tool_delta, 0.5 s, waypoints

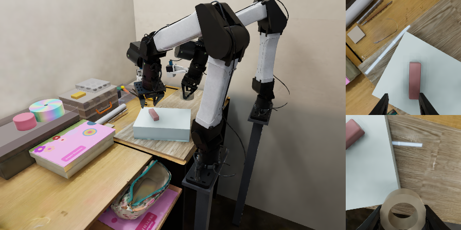R 60 363 845, -28 96 8, 26 0 96, 59. L -92 367 753, -14 95 28, 91 1 41, 46. Camera 489, 0 48 88, 100 0 0

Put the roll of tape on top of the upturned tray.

R509459506498500503458 L477460436497498502501
